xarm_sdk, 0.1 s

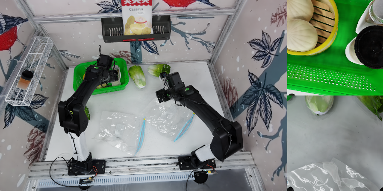R 359 -148 185, 56 24 -79, 40 -92 0, 90. L 483 202 172, 50 13 -86, 28 -96 2, 92. Camera -141 -18 969, 53 -1 -85, -4 -100 -2
right.set_servo_cartesian([359.4, -147.5, 184.5, 180.0, -37.6, 23.7])
right.set_gripper_position(830)
left.set_servo_cartesian([483.1, 201.9, 172.3, 178.5, -31.1, 16.9])
left.set_gripper_position(843)

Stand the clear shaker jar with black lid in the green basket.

right.set_servo_cartesian([359.1, -147.7, 184.3, 179.9, -37.5, 23.8])
right.set_gripper_position(840)
left.set_servo_cartesian([479.8, 207.8, 173.0, 179.2, -31.3, 16.9])
left.set_gripper_position(850)
